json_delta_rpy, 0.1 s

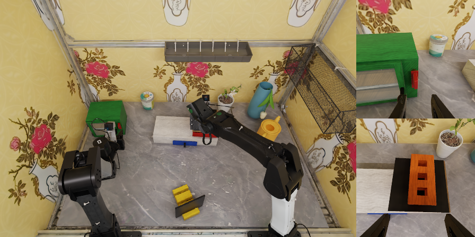R 443 -56 199, 70 -7 -71, -6 -100 4, 74. L 451 358 108, 98 -4 -21, -4 -100 0, 31. Camera -130 61 894, 65 0 -76, 0 -100 0

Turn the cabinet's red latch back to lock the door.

{"right": {"position": {"x": -1.2, "y": 0.2, "z": 1.3}}, "left": {"grip": 0.34}}
